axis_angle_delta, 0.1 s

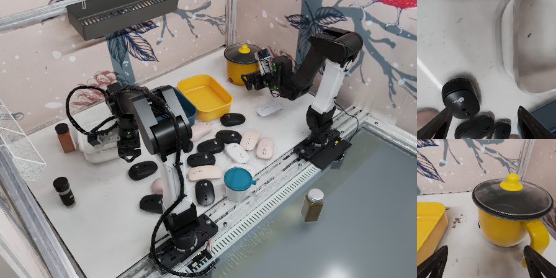R 362 -340 112, 96 -16 -23, -16 -99 -1, 95. L 343 261 91, 27 1 -96, 87 -44 23, 80. Camera -421 578 859, 55 -48 -68, -66 -75 -1

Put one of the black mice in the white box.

left position: -3.6 -1.1 -0.9; rotation: -0.14 0.75 0.65 19.7; gripper: 8.0
